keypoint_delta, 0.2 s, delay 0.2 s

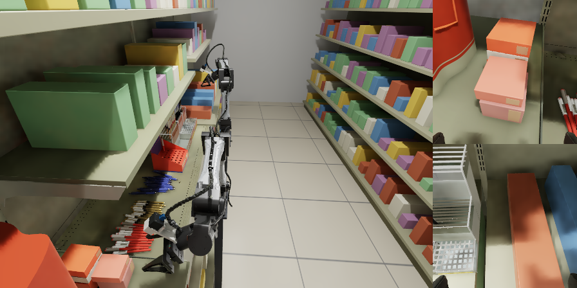R -98 493 1732, -82 55 11, 11 -3 99, 93. L -184 575 395, -93 35 -14, -16 -3 99, 93. Camera 804, 0 51 86, 100 0 0

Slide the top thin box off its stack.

R500500500 L445495478515508530486508528
